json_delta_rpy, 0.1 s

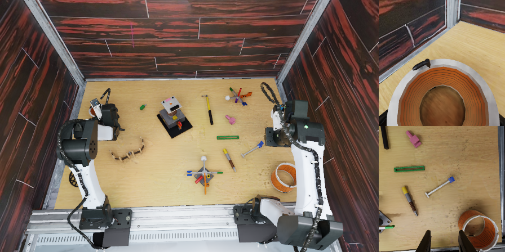R 238 -340 228, 38 -2 -93, -6 -100 0, 31. L 486 412 42, 67 60 -44, 64 -77 -7, 92. Camera -108 -8 936, 50 -3 -86, -3 -100 1

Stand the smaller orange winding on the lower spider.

{"left": {"grip": 1.00}}
